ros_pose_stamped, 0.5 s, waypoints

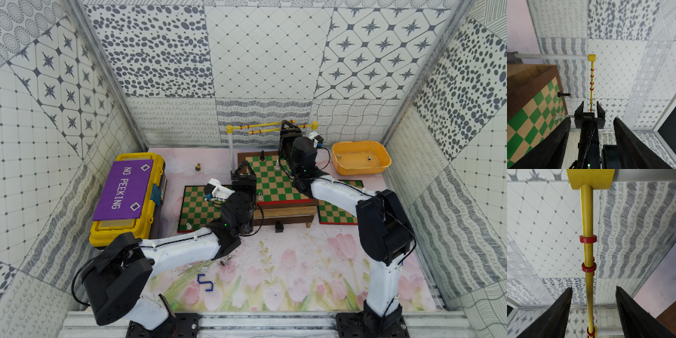R 562 -65 283, 98 18 -1, -1 0 -100, 57. L 371 68 289, 100 -3 0, 0 0 100, 57. Camera -99 49 879, 63 -1 -78, 0 -100 1
right_pose: {position: {x: 0.5617, y: -0.0654, z: 0.2830}, orientation: {x: -0.543, y: 0.456, z: -0.450, w: 0.542}}
right_gripper: {position: 0.0574}
left_pose: {position: {x: 0.3706, y: 0.0678, z: 0.2886}, orientation: {x: 0.506, y: 0.493, z: 0.493, w: 0.508}}
left_gripper: {position: 0.0574}

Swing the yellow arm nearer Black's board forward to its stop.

right_pose: {position: {x: 0.5617, y: -0.0654, z: 0.2830}, orientation: {x: -0.544, y: 0.456, z: -0.451, w: 0.542}}
right_gripper: {position: 0.0162}
left_pose: {position: {x: 0.3707, y: 0.0677, z: 0.2889}, orientation: {x: 0.506, y: 0.493, z: 0.493, w: 0.508}}
left_gripper: {position: 0.0579}
